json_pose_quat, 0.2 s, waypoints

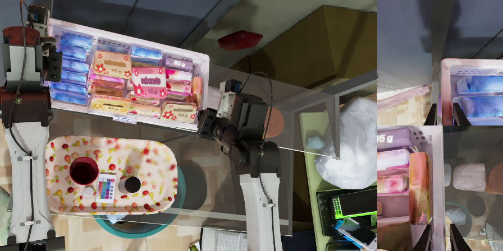R 519 -105 280, 51 11 -85, 2 -99 -11, 25. L 595 294 282, 75 -5 -65, 3 -99 12, 22. Camera 261 245 1071, 26 -35 -90, 10 -92 39
{"right": {"position": [0.519, -0.105, 0.280], "rotation": [0.058, -0.962, 0.003, -0.265], "gripper": 0.025}, "left": {"position": [0.595, 0.294, 0.282], "rotation": [0.048, 0.909, 0.039, 0.413], "gripper": 0.022}}

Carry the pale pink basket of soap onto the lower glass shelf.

{"right": {"position": [0.518, -0.103, 0.278], "rotation": [0.058, -0.962, -0.002, -0.265], "gripper": 0.024}, "left": {"position": [0.590, 0.291, 0.268], "rotation": [0.052, 0.916, 0.038, 0.396], "gripper": 0.021}}
